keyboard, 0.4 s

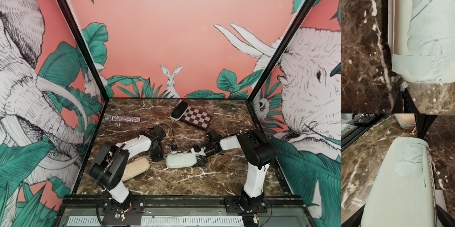R 135 878 362, -86 45 -23, -25 2 97, 83. L -39 869 368, 29 96 2, 14 -2 -99, 4. Camera 894, 1 78 63, 100 -2 0

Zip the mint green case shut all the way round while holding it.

R> a1 r2 k1 j1 x41 L> f1 s27 k2 q14 l1 x4
